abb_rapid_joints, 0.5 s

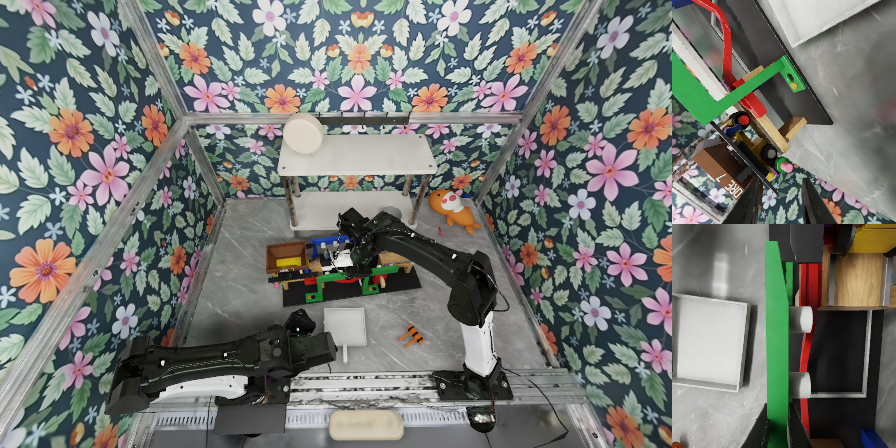R joints 45 118 107 -67 -14 -51, 290 35 145, -4 31 -95, 99 13 0, 11. L joints -79 51 34 -58 -49 49, 157 179 146, 78 -1 -63, -54 51 -67, 31. Camera -125 84 908, 63 -1 -78, -2 -100 0
T_ROB_R: MoveAbsJ [45.0,117.6,107.2,-67.5,-14.3,-51.1], vmax, fine, tool0;
T_ROB_R: g_MoveTo 11.3;
T_ROB_L: MoveAbsJ [-78.6,51.3,33.9,-57.6,-49.0,49.3], vmax, fine, tool0;
T_ROB_L: g_MoveTo 30.8;

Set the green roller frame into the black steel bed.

T_ROB_R: MoveAbsJ [44.7,117.8,108.5,-71.6,-13.9,-51.8], vmax, fine, tool0;
T_ROB_R: g_MoveTo 33.4;
T_ROB_L: g_MoveTo 31.4;
